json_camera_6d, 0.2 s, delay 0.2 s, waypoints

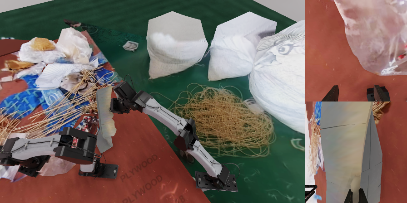R -219 44 855, -73 26 64, 69 19 70, 9. L -515 305 749, -14 56 81, 31 -76 58, 49. Camera 940, 2 -56 -83
{"right": {"position": [-0.219, 0.044, 0.855], "rotation": [-0.066, -0.947, 0.314, 0.685, 0.186, 0.704], "gripper": 0.009}, "left": {"position": [-0.515, 0.305, 0.749], "rotation": [-0.940, -0.332, 0.073, 0.312, -0.756, 0.576], "gripper": 0.049}}

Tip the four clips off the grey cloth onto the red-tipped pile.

{"right": {"position": [-0.227, 0.062, 0.864], "rotation": [-0.109, -0.933, 0.342, 0.686, 0.178, 0.705], "gripper": 0.000}, "left": {"position": [-0.515, 0.305, 0.749], "rotation": [-0.942, -0.329, 0.074, 0.309, -0.757, 0.575], "gripper": 0.050}}
